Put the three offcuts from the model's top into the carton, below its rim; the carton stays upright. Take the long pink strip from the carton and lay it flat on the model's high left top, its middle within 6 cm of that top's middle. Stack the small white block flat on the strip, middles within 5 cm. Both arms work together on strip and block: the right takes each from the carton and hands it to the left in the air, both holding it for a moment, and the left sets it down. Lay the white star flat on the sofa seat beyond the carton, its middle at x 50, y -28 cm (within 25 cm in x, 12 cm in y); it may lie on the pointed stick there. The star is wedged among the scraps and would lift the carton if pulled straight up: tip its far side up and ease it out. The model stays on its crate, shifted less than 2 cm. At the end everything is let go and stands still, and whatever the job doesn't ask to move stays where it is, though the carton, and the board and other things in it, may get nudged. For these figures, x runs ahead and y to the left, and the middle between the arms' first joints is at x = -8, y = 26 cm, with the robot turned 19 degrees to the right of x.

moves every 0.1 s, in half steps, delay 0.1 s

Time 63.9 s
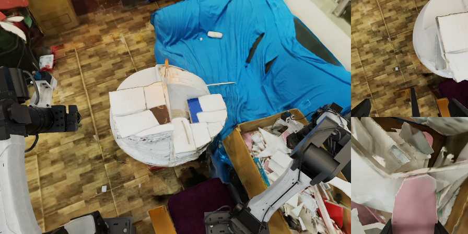C563 R619725335498600505586500551044 L421645321499589545600498506088

R485470514501482512490 L581510495527512493500
R482442502497496511490 L616516484536518489500
R484416500496508509490 L632516482542518488500
R484390502497534505490 L642520484546518485500
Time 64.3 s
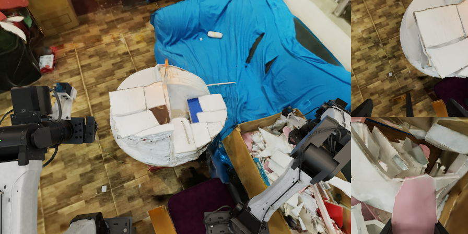C563 R619720338493600507582502557044 L436651317507585552600495495086

R480368503499556502490 L643520488546516485500
R466352506503574497490 L644516492547514482500
R455346509506584492490 L645514496548514478500
R418372499508590492490 L649508495549514474500
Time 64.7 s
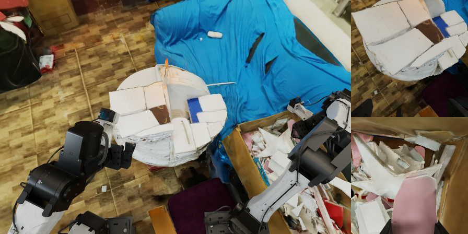C563 R617706339493599508593504536044 L463659308525574562595492471086

R388404488506594492490 L653504494549516472500
R355436469501600496490 L658502490548520470500
R348446467501606496490 L663504485546524470500
R348448467502612493490 L658518497544526471500
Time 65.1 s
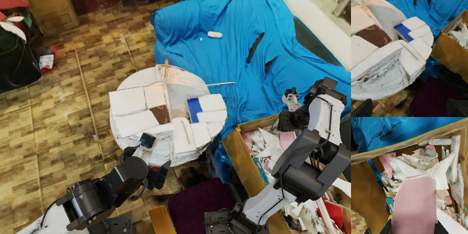C563 R595693336498600509600503498044 L490667301545560566586492449086

R352446468504616491490 L655528504542528471500
R365448471506612490490 L641524519542528469500
R379454470506608492490 L632510528541528467500
R407462471504592493490 L611488535536526469500
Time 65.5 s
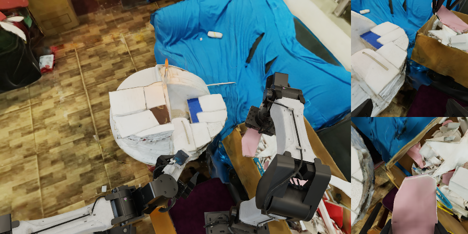C563 R566687333503600509590501456044 L511682300557551564576497435086

R428468474504576493490 L596478539529524474500
R457472484506552492490 L564472536520516481500
R475470492508532492490 L541474535514506488500
R495470497510520491490 L530464523512504489500
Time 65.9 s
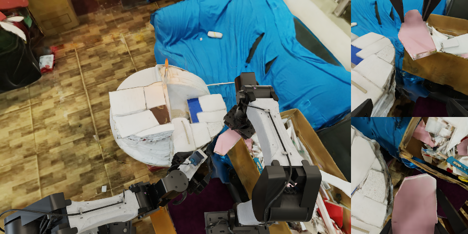C563 R551686330505600505574500432044 L522688304566543562569500427086

R506470501510512491490 L525464517509502487500
R511470502510508491490 L515472513508502490500
R513470503510506491490 L511480512506500492500
R513470503510506491490 L509482510505500495500
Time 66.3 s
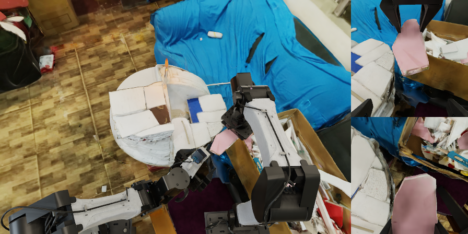C563 R550686330505600505570500429044 L524686305567540562568500427086

R513472503510504491490 L509482510505500495500
R513472503510504491490 L508484508505500495500
R513470503510504491490 L509484510505500495500
R513472503510504491490 L509484510505500495500
R513472503510504491490 L508484508505500495500
R513472503510504491490 L508484508505500495500
R513470503510504491490 L508484508505500495500
R513472503510504491490 L509484510505500495500
R511474503508504492490 L508484508505500495500
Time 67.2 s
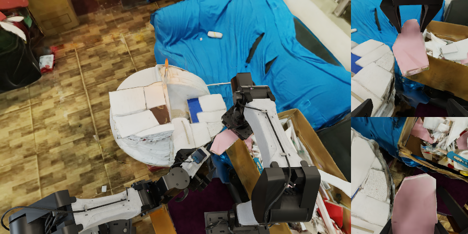C563 R550685330506600505570500429044 L525686306567539562568500426086

R509478504506504492490 L508484508503500495500
R507480504507502494490 L508486508
R507482504507502494490 L506486509
R507482504507502494490 L506486507
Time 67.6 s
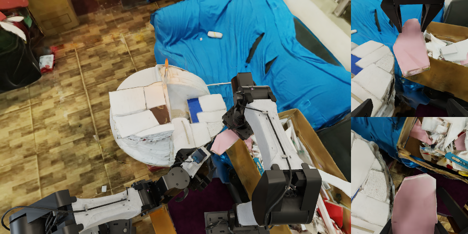C563 R551684329507600506569500428044 L525685306568539562568501426086

R505482505507502494490 L506488507
R505482505507502494490 L508488506
R505482505507502494490 L506488507
R507482504507502494490 L506488507
R508482506507502494490 L506488507
R505482505507502494490 L506488507
R505484505505500497490 L506488507
R505486505505500497490 L506488507
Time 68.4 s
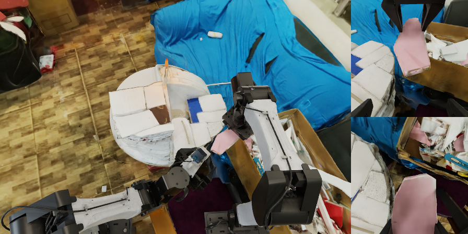C563 R551684330508599507569499428044 L525685306568538563568500426086

R505486505 L505490505
R505486505 L504494501
R505486505
R505486505
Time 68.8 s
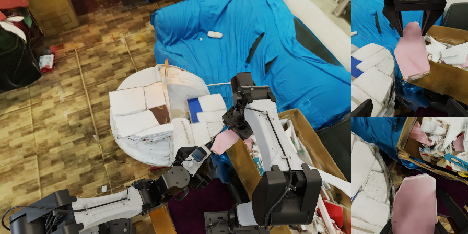C563 R551684330508599507569499428044 L526684307568537563568500426086

R503486503
R502490501
hold
hold
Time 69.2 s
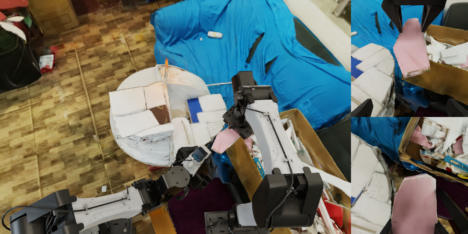C563 R551682330509599510569501428044 L526684307568537563568500426086

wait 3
L512492507503500495500
L525484517503502489500
L548482538506502484500
L563478555508502482500
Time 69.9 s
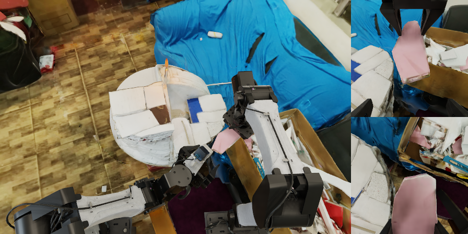C563 R552682330509599509569500428044 L528683308569535563567499426086

L563482563506500484500
L555486557505500486500
L544490545504500491500
L536496537
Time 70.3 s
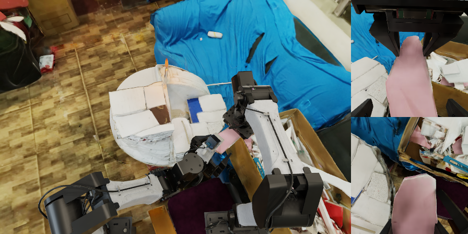C563 R551682330509599509569500428044 L538682317571530564568497427086

L526498529
L519500526
L508500517
L502506510
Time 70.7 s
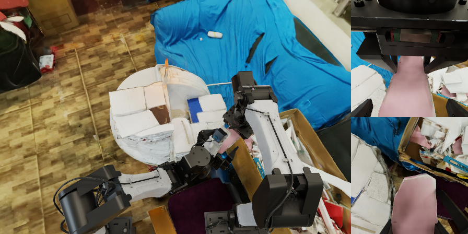C563 R551682330509599509569500428044 L544681322572526564568496426086

L497510503
L497510503
L495512503
L495512503
L495512503
L495512503
L495510503
L495510503
L496510501
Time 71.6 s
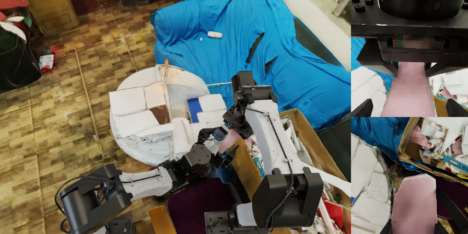C563 R551682330509599509569500428044 L544680323572526564567496426086

L498510499
L498510499
L498510499
L498510499
L498510499
L498508499
L498508499
L498506499
L498506499
L498506499
L498506499
L498506499
L498506499
L498506500
L498504500
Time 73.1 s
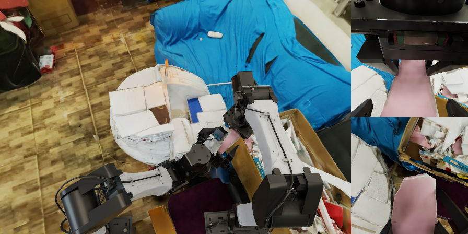C563 R551682330509599509569500428044 L544681323572527564567496426086

hold
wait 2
L498502500498500500460
L498502500500500500460
L498502500500500500460
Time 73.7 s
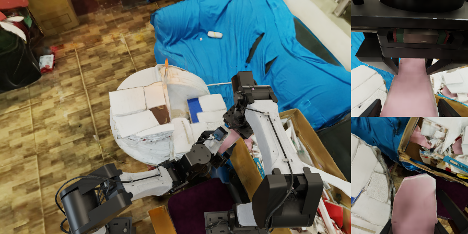C563 R551682330509599509569500428044 L544681323572527564567496426066

L498502500500498500460
L498500500500498500460
L498500500500498500460
hold
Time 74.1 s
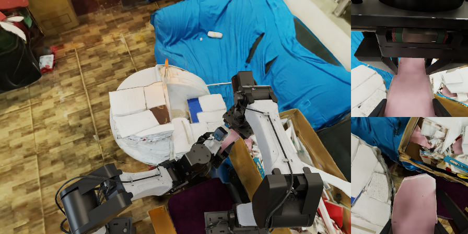C563 R551682330509599509569500427044 L544681323572527564567496426052

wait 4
R500502500500500500533
R500500500500500500533
R500500500500500500529
hold
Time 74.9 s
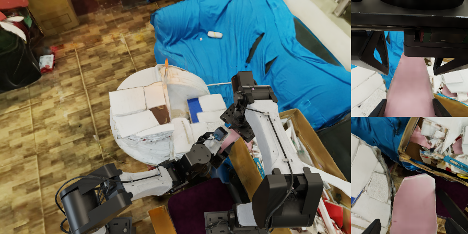C563 R551682330509599509569500427075 L544681323572528564567496426052

R510496506498498500500 L489500490
R517490510496496499500 L479500482
R540480529498502500500 L452502462499500504490
R557478542498510500500 L431488447499502504490
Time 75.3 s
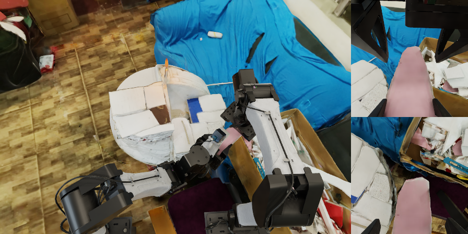C563 R552680332509599510569501428076 L541686322571531563567497426052

R569494531502530501500 L418450452499506504490
R567510515507546502500 L418428466499508506490
R573532486509568504500 L407412492499512506490
R580544474512586505500 L391416508498514509490
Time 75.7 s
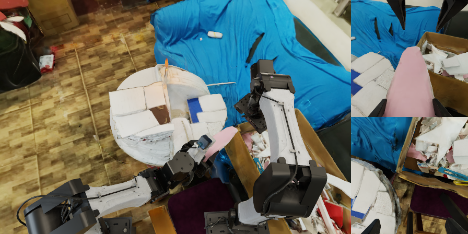C563 R563677336511599511557503418076 L529678315571533562567498426052

R588550464514598505500 L375444526498516511490
R590542464517600502500 L374468531498520511490
R590538466520602499500 L371494537499522513490
R592540465520602499500 L371508537499524513490
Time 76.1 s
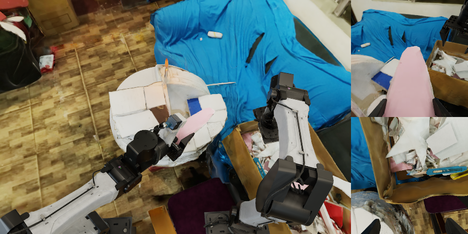C563 R575685330512599507519504402076 L509665324570531565568499427052

R592542465518602500500 L371508537500524510490
R594544463518600500500 L374498539502522508490
R592544465518596498500 L387484542505520505490
R589548466516592498500 L399474549509518504490
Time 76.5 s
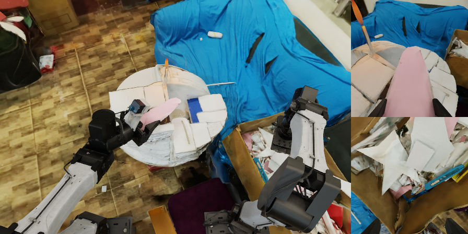C563 R591691323516598506463512408076 L479668337566538565570501429052

R575564478514574499500 L425480541511516503490
R562580485510556500500 L446488532513512503490
R535598490504532501500 L477508516511512502490
R517602494502516500500 L492522508510510500490
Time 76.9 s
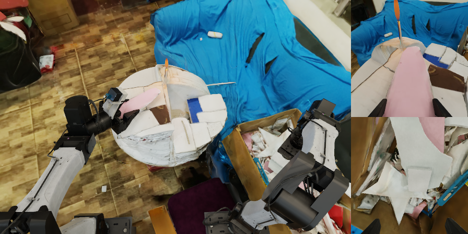C563 R602698319519598506434517427076 L464669346564538566570504429052

R504584493498508500500 L500526502508508498490
R497566488497506503500 L502532493503506497490
R501538494 L504518493503506497490
R500526492 L503500497506506499490
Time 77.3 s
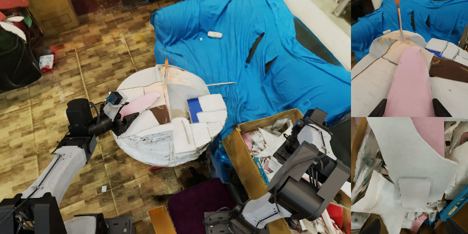C563 R602711318517598503430515430076 L463675346565539565569504428052

R500518492 L503496497503506497490
R497518488 L503498495503506497490
R497520488 L503498495501506498490
R497520486 L503498495
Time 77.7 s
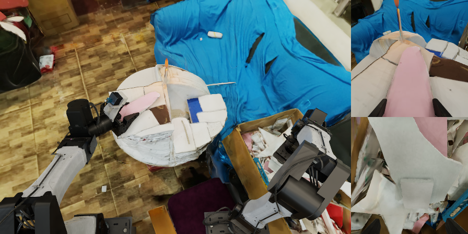C563 R603711318518598504430516431076 L463675346566538565569505428052

R495520487 L503498495
R495520487 L503498495
R495520487 L503498495
R495520487 L503498495
R496520484 L503498497
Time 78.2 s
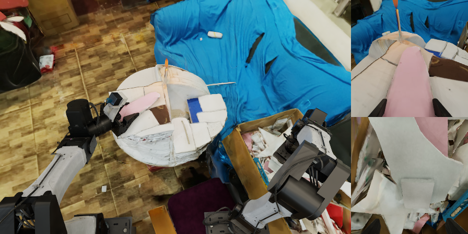C563 R603711318518598504430516431076 L463675346567538564568505427052

R494520485
R495520487
R495520487
R502530489499500502500
R511540493500500502500
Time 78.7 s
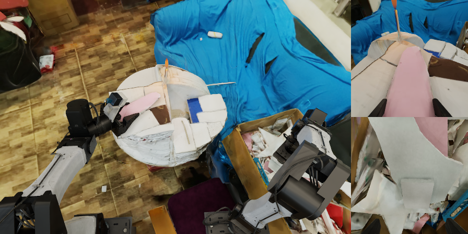C563 R603711318518598505430516431076 L463675346567537564568504426052

R514556490501500504500
R515564486499498506500
R511560485499498506500
R505554488499498506500
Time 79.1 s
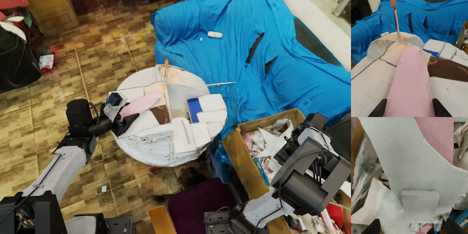C563 R605716318518598504429516432076 L463675346568537564567504426052

R500546490
R495544487498498507500
R493534487498498507500
R493526489498500507500
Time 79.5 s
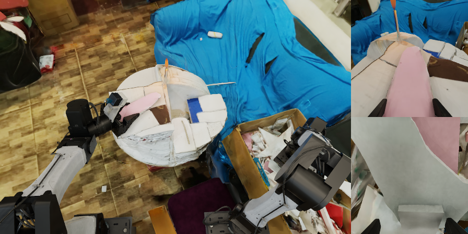C563 R607722317517598504429515431076 L463675346568537564567504426052

R491520490
R491520490
R491520490
R491520490
R491520490
R491520490
R491518490
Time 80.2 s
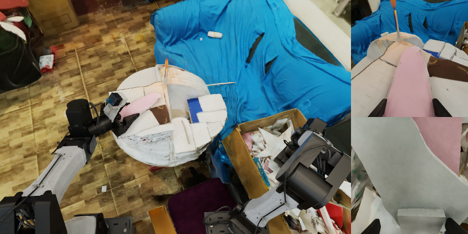C563 R607723316517598504429515432076 L463675346568537564567504426052

R491514490
R491514490
R492510492
R495508495
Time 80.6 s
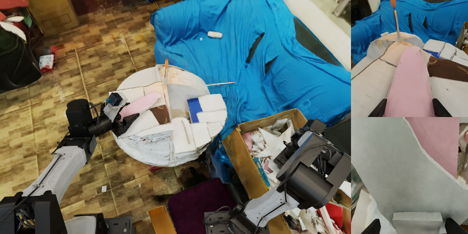C563 R607724316516599503428514432076 L463675346568537564567504426052

R495508497
R495508495
R495508495
R495508495
R495508495
R495508495
R495506495
R497504497
hold
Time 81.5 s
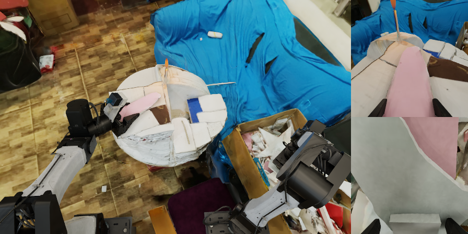C563 R606724315515599503428513431076 L463675346568537564567504426052

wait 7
R498502499500500500460 L500500500500498500524
R498500499500500500460 L500498500502498500524
R500500500500500500460 L500498500502500500521
R502500501500500498460
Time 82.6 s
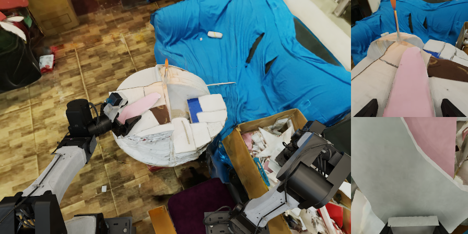C563 R606725315514599503428513431044 L463675346568537564567504426074

R502498501500500498460 L499494496496498501500
R502498500500500498460 L500490492490498500500
R492488494496500501490 L500460492492498500500
R483478488493498504490 L499428496494496501500
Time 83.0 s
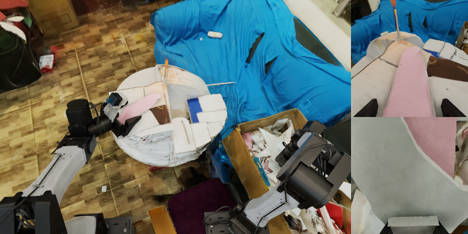C563 R606725315514599503428513431044 L463675346568538563567503426075

R470448489492488508490 L514422490500492502500
R459418485488478511490 L527432483502488501500
R458384496491452514490 L559472457498486500500
R463360509496430517490 L583496443494484499500
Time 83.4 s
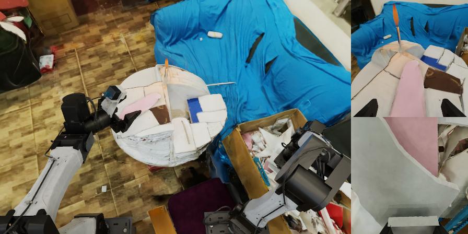C563 R602720313509600499432506427044 L466664345566537566569505428075

R458356514496416519490 L601516424491482498500
R443362512495408520490 L605514423494478499500
R413384515493406520490 L607506423499478496500
R393402518495406520490 L606500427501476496500
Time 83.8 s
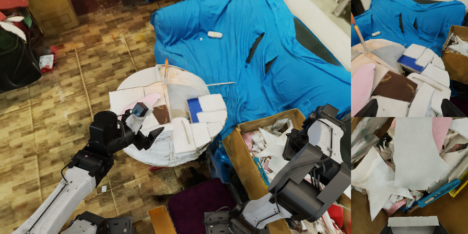C563 R598701317502600501464502407044 L487667329566542563568503427075

R373420520495408520490 L609498432502478491500
R365430522495408520490 L614494435503480489500
R364434525496410519490 L618514459503484487500
R364434525496410519490 L622536479502486489500
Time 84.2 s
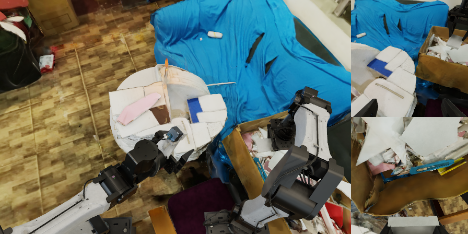C563 R579692322492600496512497401044 L510670312568542560565502424075

R376440524496418519490 L613550508500488492500
R386448522496426517490 L607544524500490492500
R407462516495440514490 L596506540503492489500
R423468513495450512490 L588484549503494489500
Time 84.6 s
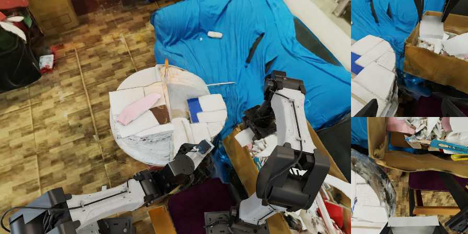C563 R560684327488599491553498415044 L527686310565549558566501425075

R447472511498466507490 L568466541505494488500
R464474511501478504490 L549466533506496490500
R480480503501488504490 L525476519504496493500
R488482501500494502490 L513484513503496495500
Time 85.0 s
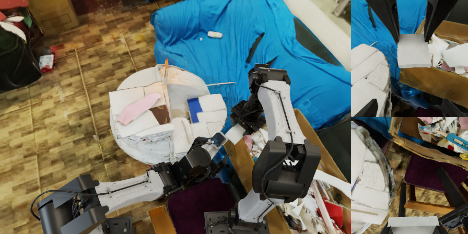C563 R552683330487598487567499426044 L537685316566547559566500425075

R492484500 L508486508503496495500
R492484502 L508486506503496495500
R492484502 L508486506503496495500
R492482502 L508486506503496495500
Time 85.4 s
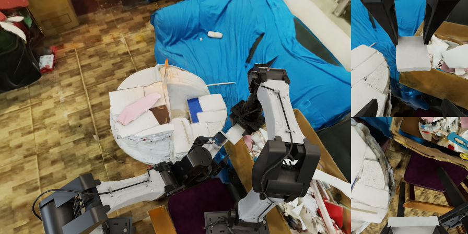C563 R552683330486598486568499427044 L537685316566547559566500425075

R492482502 L508486506503496497500
R494486501 L508486506503496497500
R496490499 L508486508
R496490499 L506490507
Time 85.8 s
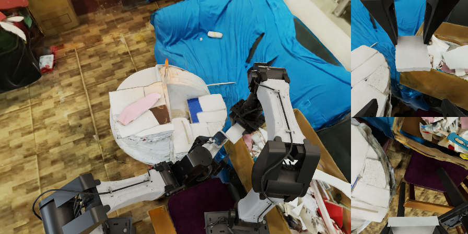C563 R552682330487598486568499427044 L538684316566546559567500426075

R496490499 L506492507
R496490499 L503492505
R496490501 L503492505
R496492501 L503490505
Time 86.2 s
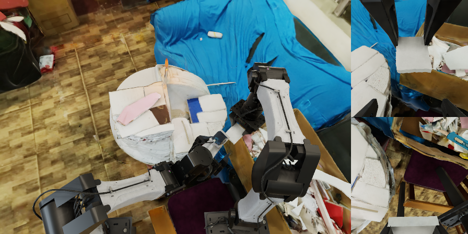C563 R552682330487598486568499427044 L538684316566546559567500426075

R496492501 L503492505
R496492501 L505492505
R496492501 L505492505
R494492501 L505490505
R496492501 L503492505
R496492501 L505490505
R496492501 L505492505
R496492501 L505490505
R496492501 L503490505
R496494501 L505492505
R498496500 L505492505
L505490505
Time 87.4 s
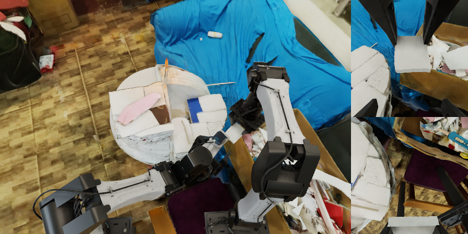C563 R551681330486598486569499427044 L538684316566546559567500426075

L503490505
L503490505
L505492505
L505492505
L505490505
L505490505
L505490505
L505490505
L505492505
L503492503
L502496501
hold
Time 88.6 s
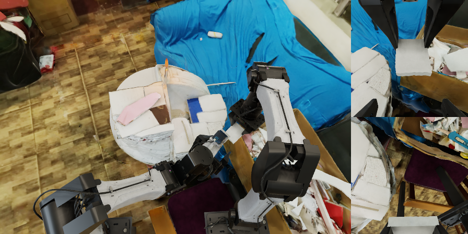C563 R551681330486598486569499427044 L538683317565546560568500427075

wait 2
L510494506
L517492512501496498500
L530488522503496497500
L538488528
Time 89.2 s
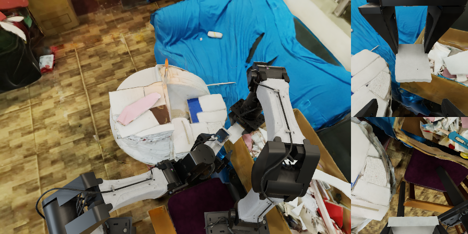C563 R551681330486598486569499427044 L539682318565545561568500427075

L540492527
L535496526
L522504523500498502500
L515510519
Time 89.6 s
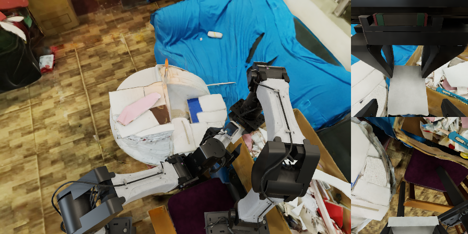C563 R551681330486598486569499427044 L547679323566541563569499428075

L507512511
L499510506
L495510503
L495510503
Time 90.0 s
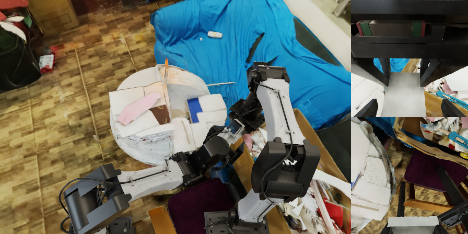C563 R551681330486598486569500427043 L550680325566541563569499428075

L495510503
L495510503
L495510503
L495510503
L495510503
L495508503
L495504503
L497502503
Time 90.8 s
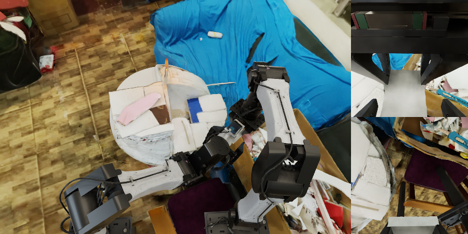C563 R551681330486598486569500427043 L549681325565542563569499428075

L497502503
L497500503
L497500505
L497500503
L497500503
L497500503
L497500503
L497500503
L497500503
L497500503500500500460
L499500502500500500460
L498500500500500500460
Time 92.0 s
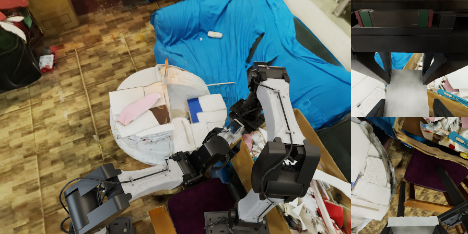C563 R551681330486598486569500427043 L549681325565543563570500429049

L501500498500502500460
L503500495500502500460
L503500495500502500460
L503500495
